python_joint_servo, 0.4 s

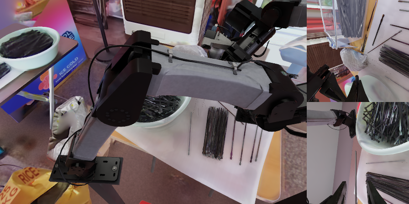R joints 46 121 109 -63 -57 -8, 215 20 202, -50 69 -53, 63 -13 -77, 33. L joints -86 121 107 -56 -51 24, 167 -57 177, 79 -14 -59, -58 11 -81, 3. Camera -185 172 574, 63 5 -78, 5 -100 -3
right.servo_j([0.798, 2.111, 1.904, -1.108, -0.998, -0.147])
right.gripper.move(0.033)
left.servo_j([-1.493, 2.120, 1.859, -0.979, -0.893, 0.421])
left.gripper.move(0.003)

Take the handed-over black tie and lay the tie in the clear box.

right.servo_j([0.800, 2.106, 1.900, -1.092, -1.007, -0.141])
left.servo_j([-1.491, 2.122, 1.876, -0.996, -0.911, 0.412])
left.gripper.move(0.000)
